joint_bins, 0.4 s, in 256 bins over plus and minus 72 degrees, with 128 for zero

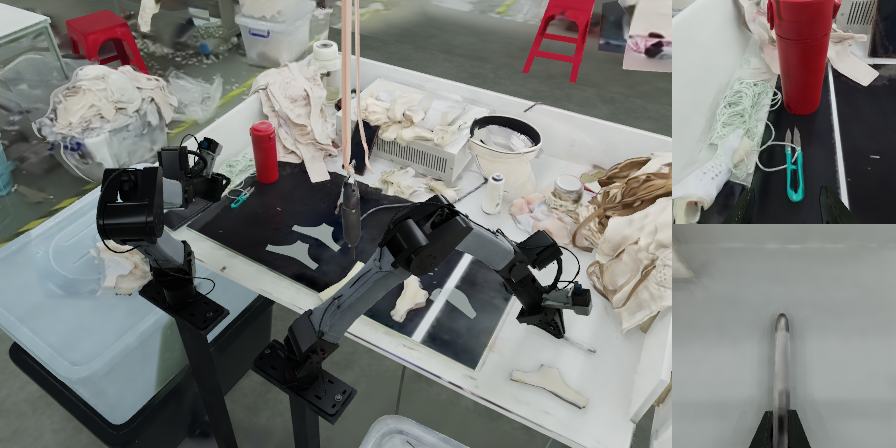R joints -32 139 97 -17 39 44, 407 -551 5, 1 -74 -67, -100 -3 2, 10. L joints 38 60 16 15 24 15, 283 307 117, 88 18 -44, 18 -98 -4, 41. Camera -423 -553 944, 60 43 -68, 58 -82 0

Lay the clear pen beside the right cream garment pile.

128 128 128 128 128 128 14 128 128 128 128 128 128 115
